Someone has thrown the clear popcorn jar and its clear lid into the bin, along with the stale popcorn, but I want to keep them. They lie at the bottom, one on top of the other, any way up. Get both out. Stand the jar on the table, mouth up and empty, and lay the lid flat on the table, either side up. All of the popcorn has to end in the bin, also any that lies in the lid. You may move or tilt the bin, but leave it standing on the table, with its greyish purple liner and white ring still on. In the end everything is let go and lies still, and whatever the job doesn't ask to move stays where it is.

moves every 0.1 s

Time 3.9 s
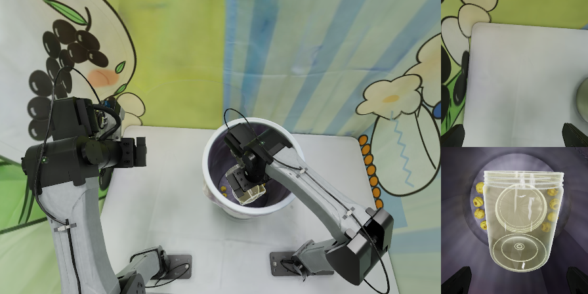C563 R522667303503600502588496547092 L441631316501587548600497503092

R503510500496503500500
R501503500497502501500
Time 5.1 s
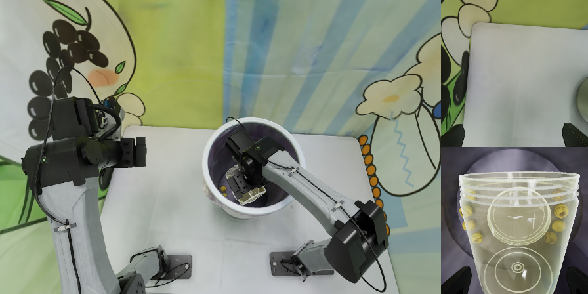C563 R523678304503600502590497544092 L441631316501587548600497503092

R501506499
R501506499
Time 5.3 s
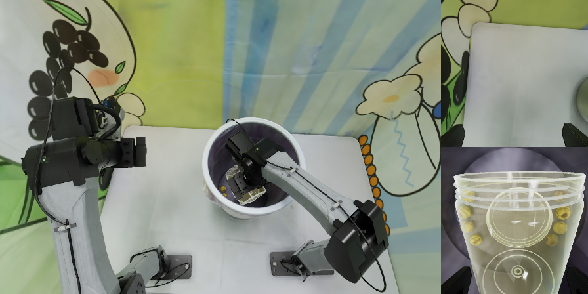C563 R523679304503600502590497544092 L441631316501587548600497503092

R501503499
R501504499
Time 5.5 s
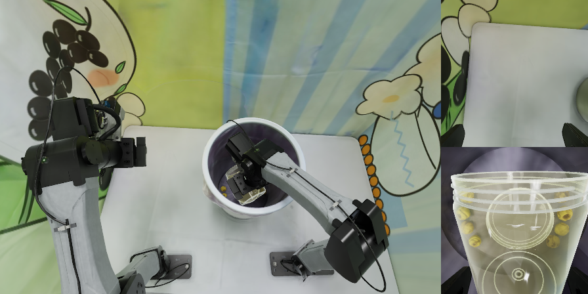C563 R523680304503600502590497544092 L441631316501587548600497503092

R501505500
R501504499
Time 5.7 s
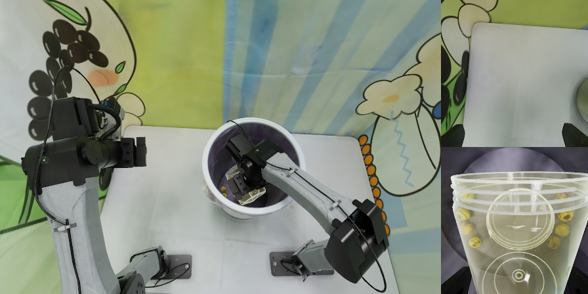C563 R523680304502600502590497544092 L441631316501587548600497503092

R501504499
R501505499
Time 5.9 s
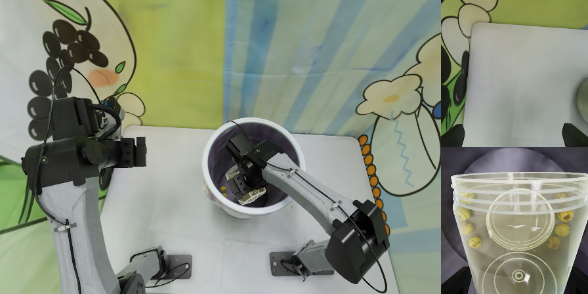C563 R523680304502600502590497544092 L441631316501587548600497503092

R501505499
R501504499
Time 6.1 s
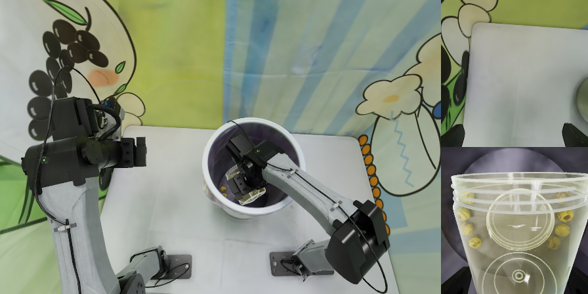C563 R523680304502600503590497544092 L441631316501587548600497503092

R501505499498500501495
R501505499498500501495
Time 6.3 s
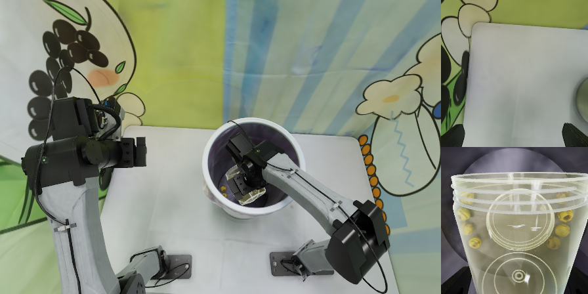C563 R523680304502600503590497544092 L441631316501587548600497503092

R501505499498500501495
R501505499498500501506
R501505499
R501505499
R501504499
R501505499
R501505499
R501504499
R501505499
R501505499
R501505499
R501497497
R502490495
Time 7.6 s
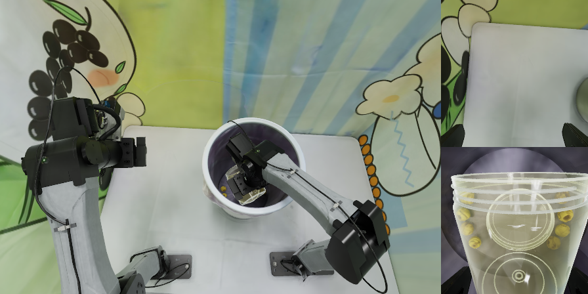C563 R523680304502600503590497544092 L441631316501587548600497503092

R502476493498499500500
R501463492
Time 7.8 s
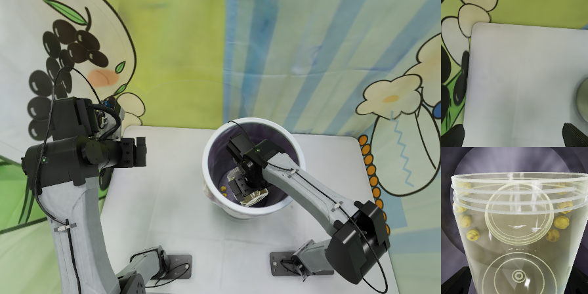C563 R524679302504600500590496544092 L441631316501587548600497503092

R496450497502499504500
R494443500505498506500
